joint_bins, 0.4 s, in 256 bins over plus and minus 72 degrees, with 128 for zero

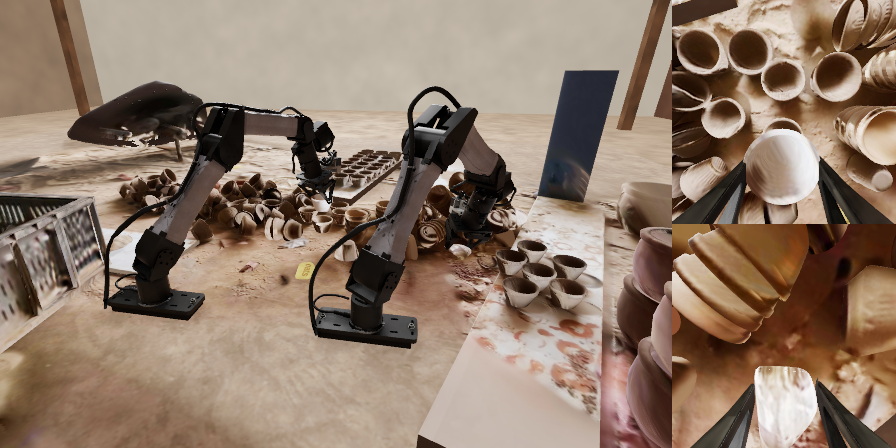R joints -38 121 87 -48 -19 -53, 366 -447 37, 31 19 -93, 30 -95 -9, 59. L joints -29 134 125 -60 2 3, 473 -34 116, 31 -20 -93, -53 -85 1, 64. Camera -603 -283 489, 91 17 -39, 18 -98 0

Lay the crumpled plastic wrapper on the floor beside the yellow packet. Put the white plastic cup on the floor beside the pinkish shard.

128 126 128 128 128 128 148 128 128 128 128 128 128 160
